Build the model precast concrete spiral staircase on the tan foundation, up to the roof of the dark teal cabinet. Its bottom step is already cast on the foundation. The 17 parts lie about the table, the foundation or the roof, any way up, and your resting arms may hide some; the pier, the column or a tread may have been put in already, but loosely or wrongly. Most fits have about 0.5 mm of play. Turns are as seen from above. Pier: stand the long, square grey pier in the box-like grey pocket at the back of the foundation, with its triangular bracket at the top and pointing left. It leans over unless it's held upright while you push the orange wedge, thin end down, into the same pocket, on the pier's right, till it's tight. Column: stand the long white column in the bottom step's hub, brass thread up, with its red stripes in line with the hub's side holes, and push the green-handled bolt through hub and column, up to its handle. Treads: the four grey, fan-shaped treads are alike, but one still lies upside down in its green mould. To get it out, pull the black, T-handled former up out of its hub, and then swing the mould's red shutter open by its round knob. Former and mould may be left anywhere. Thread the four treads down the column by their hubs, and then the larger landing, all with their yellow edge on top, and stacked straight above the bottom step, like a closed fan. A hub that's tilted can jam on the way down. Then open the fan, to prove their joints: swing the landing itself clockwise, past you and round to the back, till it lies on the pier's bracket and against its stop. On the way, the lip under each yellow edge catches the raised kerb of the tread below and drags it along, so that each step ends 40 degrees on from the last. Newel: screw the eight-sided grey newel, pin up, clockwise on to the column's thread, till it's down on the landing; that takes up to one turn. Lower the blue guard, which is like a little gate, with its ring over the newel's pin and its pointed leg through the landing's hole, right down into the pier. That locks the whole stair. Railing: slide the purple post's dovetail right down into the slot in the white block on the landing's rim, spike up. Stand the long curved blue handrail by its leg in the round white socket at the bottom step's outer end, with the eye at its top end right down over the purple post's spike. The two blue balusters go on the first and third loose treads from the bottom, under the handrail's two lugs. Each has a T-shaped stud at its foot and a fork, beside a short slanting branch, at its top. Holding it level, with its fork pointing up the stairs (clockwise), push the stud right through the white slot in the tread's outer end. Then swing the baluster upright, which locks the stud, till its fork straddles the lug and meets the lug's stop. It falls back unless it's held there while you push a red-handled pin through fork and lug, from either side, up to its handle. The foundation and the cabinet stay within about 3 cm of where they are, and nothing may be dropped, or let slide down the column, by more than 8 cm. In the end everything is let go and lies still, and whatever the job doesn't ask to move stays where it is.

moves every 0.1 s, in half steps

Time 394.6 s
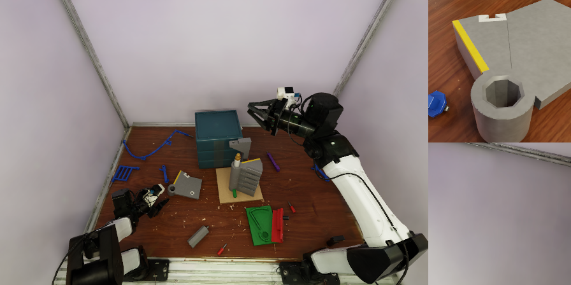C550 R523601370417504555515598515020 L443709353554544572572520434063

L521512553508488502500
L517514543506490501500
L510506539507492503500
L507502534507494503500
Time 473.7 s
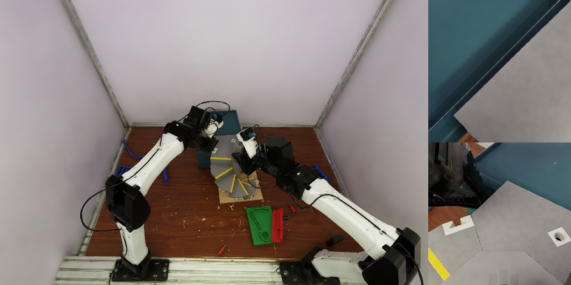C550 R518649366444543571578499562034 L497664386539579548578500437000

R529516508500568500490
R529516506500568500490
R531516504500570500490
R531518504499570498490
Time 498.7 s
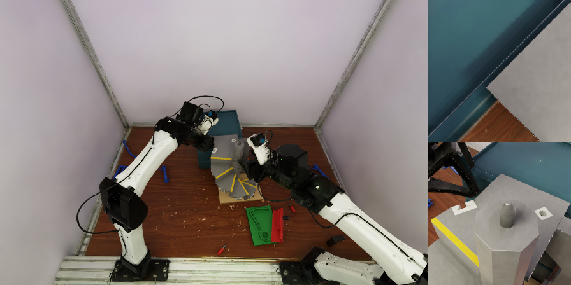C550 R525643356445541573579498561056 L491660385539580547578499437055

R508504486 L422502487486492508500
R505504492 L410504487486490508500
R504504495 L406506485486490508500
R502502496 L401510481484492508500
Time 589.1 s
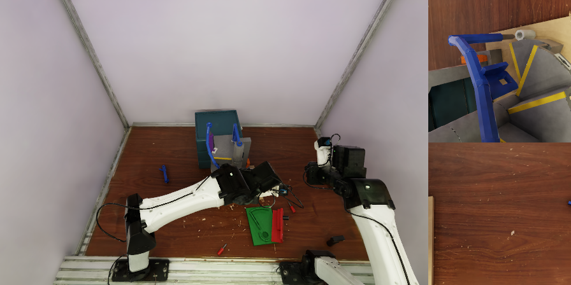C550 R584653350501570571600500499027 L530659340530574560497563423009

L504516502
L502514503
L500510504
L500504504
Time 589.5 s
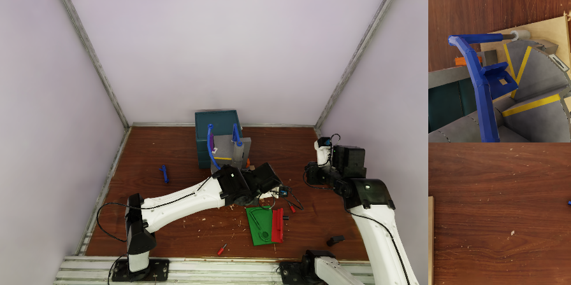C550 R584653350501570571600500499027 L530661340530575559496562422009

L500500504
L500500504
L499500506
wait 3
L501500502
L500500504501500502491
L499498503
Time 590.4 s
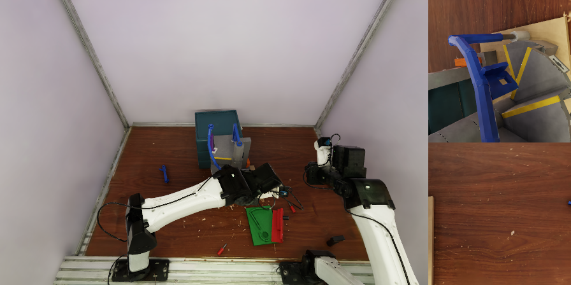C550 R584653350501570571600500499027 L531662340530575559495562422009

L499496503
L499494503
L499492503
L499492503
L499492503
L497494502
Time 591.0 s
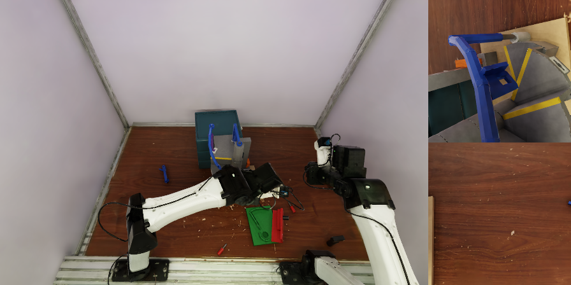C550 R584653350501570571600500499027 L531661340530575559495563422009

L497496502
L496500500
L497500502
L497500502
L497500502
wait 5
L500504500
L503508501501498497491
L503514501
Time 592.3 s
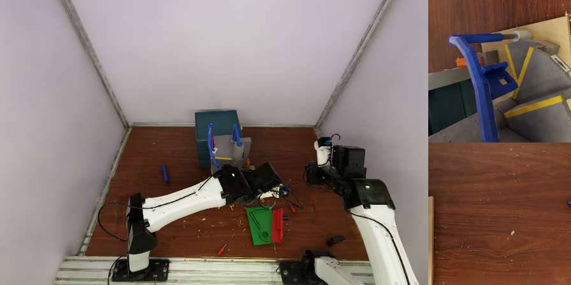C550 R584653350501570571600500499027 L531662341529575559495563422009

L503520501
L503520501
L502516499
L499514498501500497491
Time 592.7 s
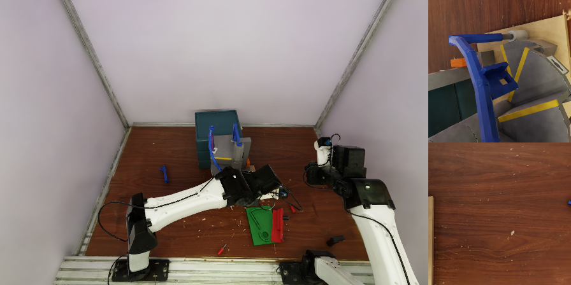C550 R584653350501570571600500499027 L531665341529576559495563422009

L496514498
L496504498
L494498499
L493492497
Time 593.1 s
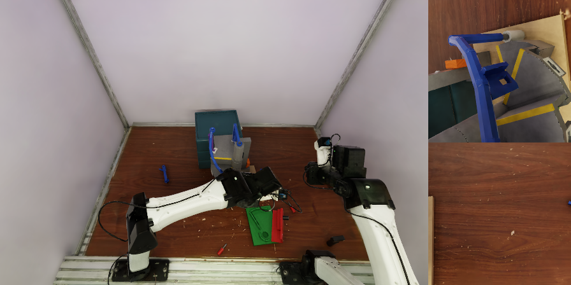C550 R584653350501570571600500499027 L531667341528576559494562422009

L493492497
L493492497
L493492497
L496490498
L496492498
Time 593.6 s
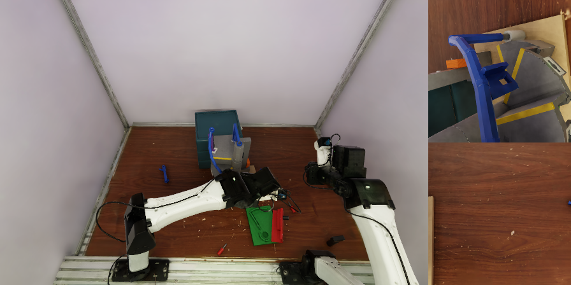C550 R584653350501570571600500499027 L531667341529575559495563422009

L497494499
hold
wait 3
L500506496497500502491
L499512491493500504491
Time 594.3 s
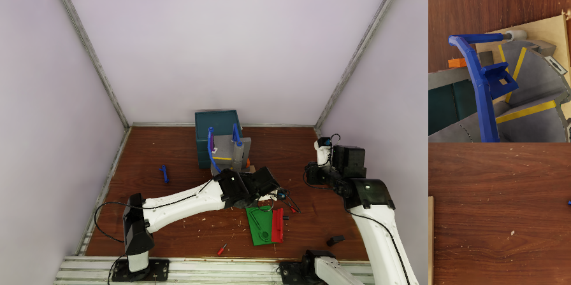C550 R584653350501570571600500499027 L530666341530575559495563422009

L498516489491500505491
L499520487490502506491
L499524487491502508491
L499526484489504509491
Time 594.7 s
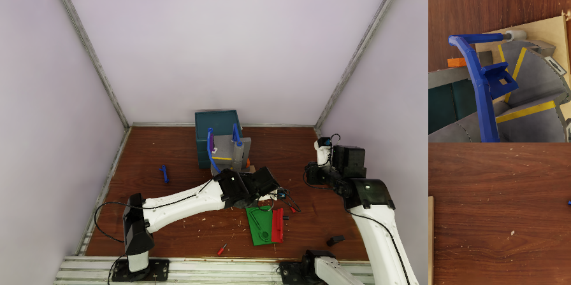C550 R584653350501570571600500499027 L530666341530575559496563422009

L501532486489504509491
L502538487491504508491
L502544487491504508491
L500548488491504508491
L499546487491504508491
L499544487491504508491
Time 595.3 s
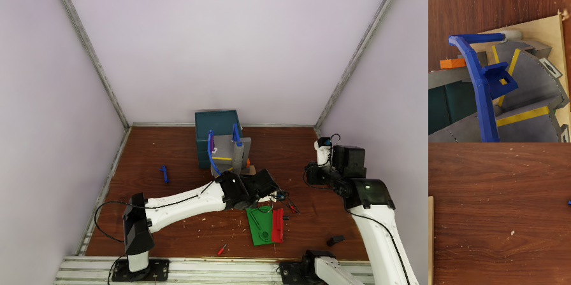C550 R584653350501570571600500499027 L530670341529576559496562422009

L498542485491504508491
L495542484491504508491
L495538484491504508491
L495536484492504510491
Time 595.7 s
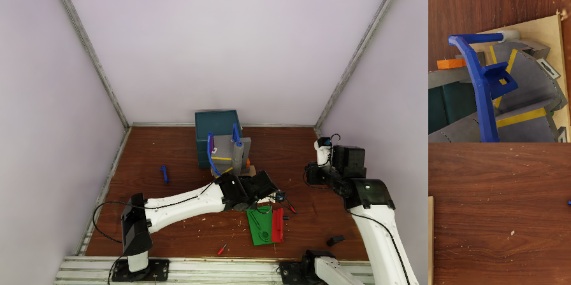C550 R584653350501570571600500499027 L530671341530575559497563422009

L498526489494502509491
L499518494497502507491
L500512496499502506491
L502508496
L502508496
L501508494
L501508494
L502508496
L502508496
L501508494
L501508494
L501508497
L500510500
